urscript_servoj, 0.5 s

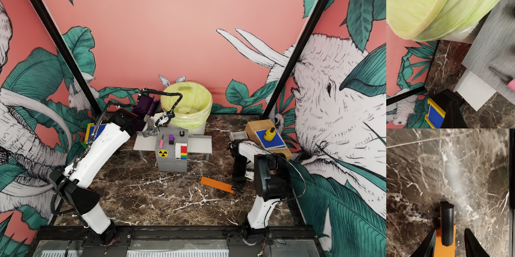R joints 6 104 64 -74 2 111, 212 -288 47, -41 -7 -91, -89 27 37, 36. L joints -31 99 110 -64 -21 43, 396 131 304, 66 0 -75, -70 -37 -61, 0. Camera -122 -35 904, 63 -3 -77, -1 -100 3
servoj([0.1071, 1.8212, 1.1100, -1.2877, 0.0371, 1.9301]) # right
rq_move(157) # right
servoj([-0.5494, 1.7231, 1.9154, -1.1179, -0.3707, 0.7577]) # left
rq_move(255) # left

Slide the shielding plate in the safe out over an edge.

servoj([0.0995, 1.7551, 1.2364, -1.3886, 0.1253, 1.7329]) # right
servoj([-0.3484, 1.5474, 1.5590, -0.8379, -0.2875, 1.0421]) # left
rq_move(24) # left
